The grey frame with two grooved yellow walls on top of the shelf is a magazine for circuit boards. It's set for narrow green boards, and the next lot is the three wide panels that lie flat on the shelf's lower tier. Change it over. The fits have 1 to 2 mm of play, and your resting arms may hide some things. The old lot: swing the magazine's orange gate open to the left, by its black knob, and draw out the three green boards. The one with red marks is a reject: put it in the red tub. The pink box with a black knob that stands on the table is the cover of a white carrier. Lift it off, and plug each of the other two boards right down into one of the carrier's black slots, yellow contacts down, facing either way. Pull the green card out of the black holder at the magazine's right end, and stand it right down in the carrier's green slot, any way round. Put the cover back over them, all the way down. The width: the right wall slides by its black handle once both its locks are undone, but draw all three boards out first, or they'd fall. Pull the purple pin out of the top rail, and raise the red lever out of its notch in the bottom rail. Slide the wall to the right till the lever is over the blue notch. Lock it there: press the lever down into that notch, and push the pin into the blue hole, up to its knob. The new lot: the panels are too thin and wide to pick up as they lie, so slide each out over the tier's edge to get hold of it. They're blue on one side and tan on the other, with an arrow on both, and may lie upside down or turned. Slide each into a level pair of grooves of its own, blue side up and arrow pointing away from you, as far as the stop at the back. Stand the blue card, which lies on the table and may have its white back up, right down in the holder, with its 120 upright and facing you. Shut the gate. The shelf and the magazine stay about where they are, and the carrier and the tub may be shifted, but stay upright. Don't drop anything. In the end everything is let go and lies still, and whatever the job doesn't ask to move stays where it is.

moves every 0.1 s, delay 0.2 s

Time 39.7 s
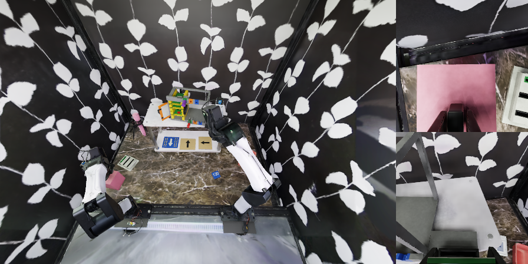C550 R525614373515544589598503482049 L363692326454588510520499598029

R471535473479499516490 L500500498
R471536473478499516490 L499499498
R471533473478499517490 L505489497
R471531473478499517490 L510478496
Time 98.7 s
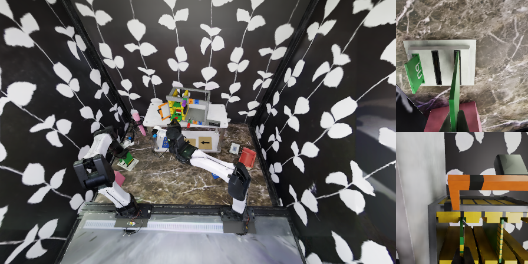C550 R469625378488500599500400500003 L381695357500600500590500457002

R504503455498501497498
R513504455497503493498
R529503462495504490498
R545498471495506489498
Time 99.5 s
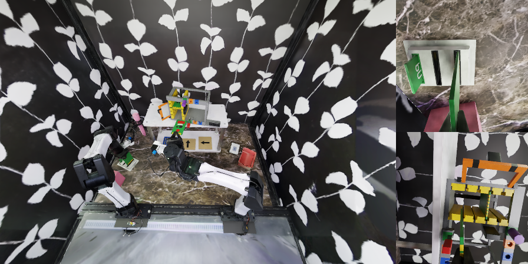C550 R475625356489506599491401505003 L381695357500600500590500457002

R549513483492504490498
R550514484492504490498
R552515485491504491498
R553516487491505492498
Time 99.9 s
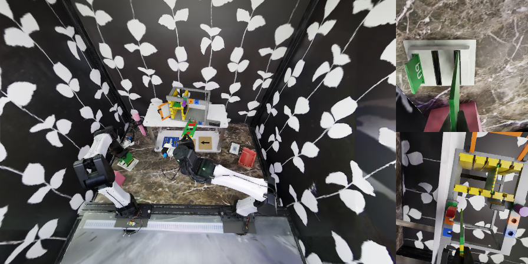C550 R489624351492513599484402512003 L381695357500600500590500457002

R553518488490504494498
R553521489489504494498
R553523492488503496498
R551525493488502498498
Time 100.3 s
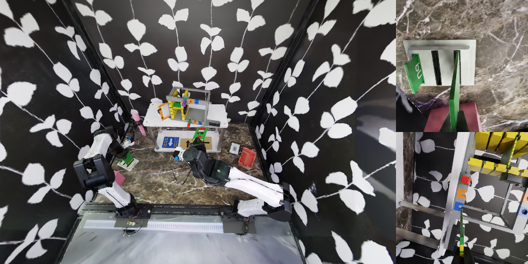C550 R503626347495521598482404520003 L381695357500600500590500457002

R546526494489501499498
R542528495489500500498
R540529497488499502498
R534527498489498502498
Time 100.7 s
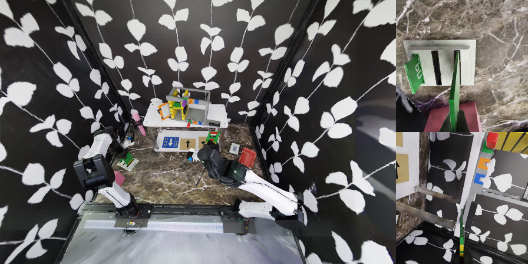C550 R518630346498531595484406530003 L381695357500600500590500457002

R532528500490497503498
R530529501491495503498
R527529502492495502498
R525526504493494503498
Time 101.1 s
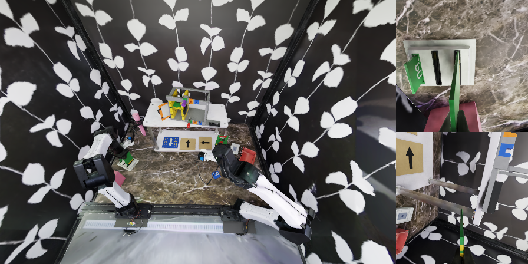C550 R532637347499540592490409540003 L381695357500600500590500457002

R522524507495494505498
R523525509496494505498
R521524509497494505498
R519523510499494504498
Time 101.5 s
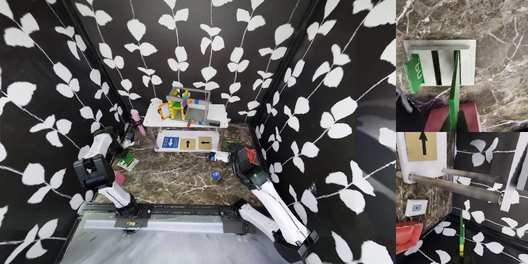C550 R545645349501548588496412548003 L381695357500600500590500457002

R520522512500495504498
R511515509501494503498
R512514507500496502498
R516516506499499501498
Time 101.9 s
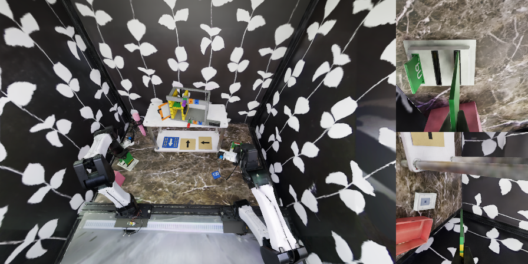C550 R557653351502552585504415552003 L381695357500600500590500457002

R515518505
R521523505497503499498
R523524505496504499498
R519520504497503499498
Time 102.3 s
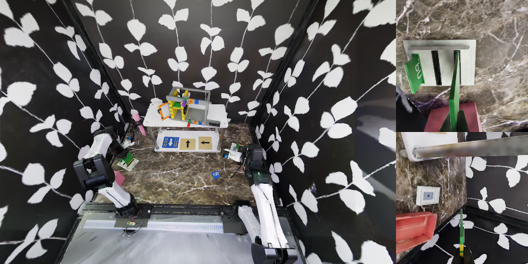C550 R564658353503554584508416554003 L381695357500600500590500457002

R520521512501500502498
R519521519504495505498
R519519522506494506498
R516522519503495505498
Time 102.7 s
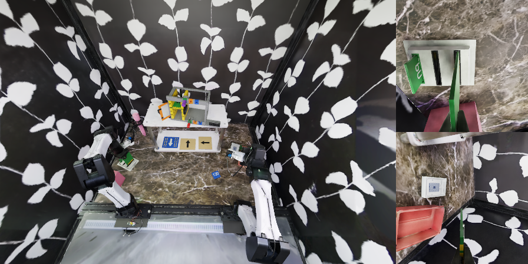C550 R572665355507558581514419556003 L381695357500600500590500457002

R513524513501497504498
R507516506501497502498
R512520504499500501498
R514524503498501502498
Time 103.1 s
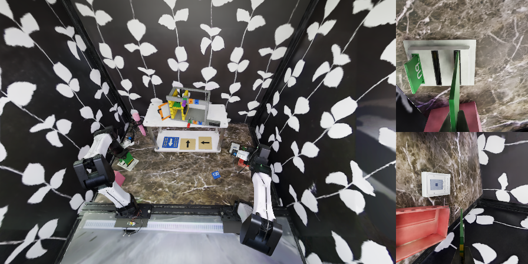C550 R580674360504560580522421558003 L381695357500600500590500457002

R512524502497501501498
R511524504498500502498
R508518506500498502498
R509518507
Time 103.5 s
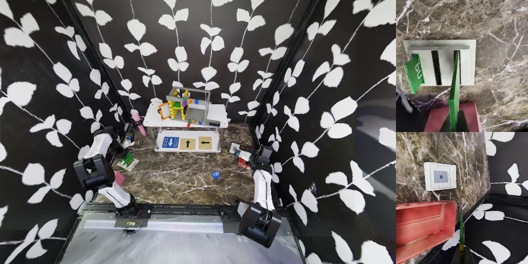C550 R585681362506563578527424560003 L381695357500600500590500457002

R507517505501498501498
R504514504501498501498
R502511503
R501510503
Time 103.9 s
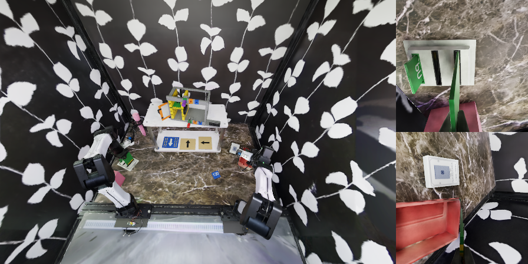C550 R589686364505564577530426560003 L381695357500600500590500457002

R501510502501498501498
R501511501
R502512500
R500510499
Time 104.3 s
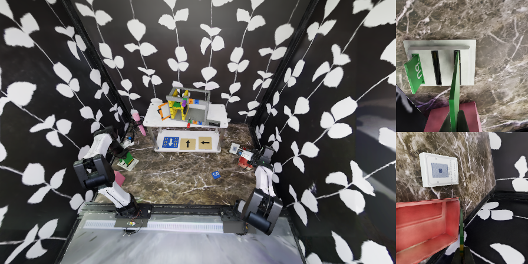C550 R591688366505563577531425559003 L381695357500600500590500457002

R498508498
R496506498
R496505497
R495506496
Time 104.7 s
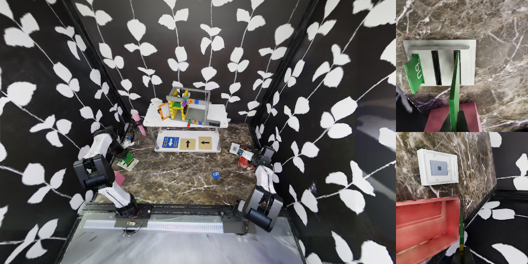C550 R593689366505563578531425559003 L381695357500600500590500457002

R496505497
R498502498
hold
hold
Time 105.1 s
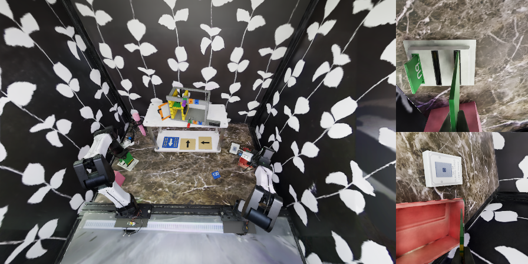C550 R591691366503564577531426560003 L381695357500600500590500457002

hold
hold
R500509499500501501498 L500501500
R500520498 L500503500
R501528497 L500505500
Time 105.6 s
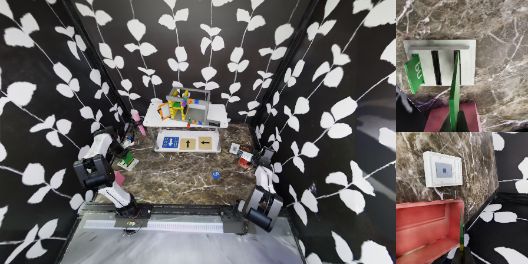C550 R591691366503563577530426560003 L381695357500600500590500457002

R502529499 L500507500
R503524503 L500508500
R503518505 L500509501
R503516505 L499507501
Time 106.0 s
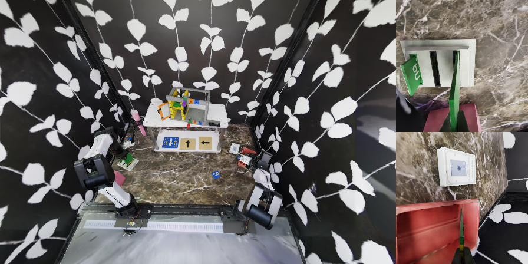C550 R591700363502565576531427561003 L381697357500600499590499457002

R502516504 L500506501
R502511504 L500506500
R502506503 L500506500
R501505501499501501528 L500506500
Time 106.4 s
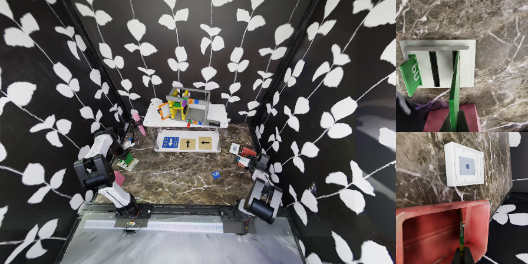C550 R591705364503563577530426560003 L381697357500600499590499457002

R500505500499501501528 L500506500
R500505500499501501519 L500506500
R500506499 L500506500
R499505499 L500506500
